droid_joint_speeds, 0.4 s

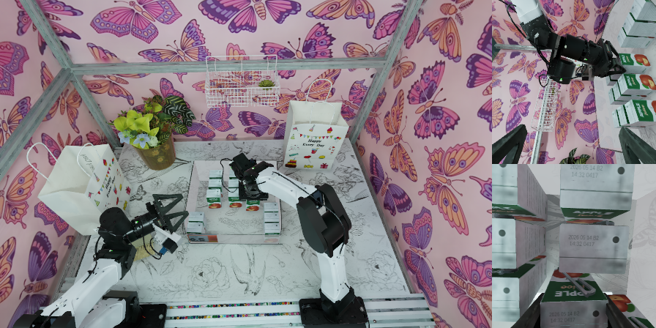R joints 35 115 89 -47 12 33, 383 -77 83, 34 -2 -94, 0 -100 2, 50. L joints -4 55 16 37 56 90, 257 145 236, 50 -87 -2, -4 0 -100, 92. Camera -133 -40 919, 62 -1 -78, -3 -100 -1

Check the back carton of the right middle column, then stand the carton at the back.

[0.00, 0.00, -0.02, 0.02, 0.02, 0.02, 0.58, 0.00, 0.00, 0.00, 0.00, 0.00, 0.00, 0.00]
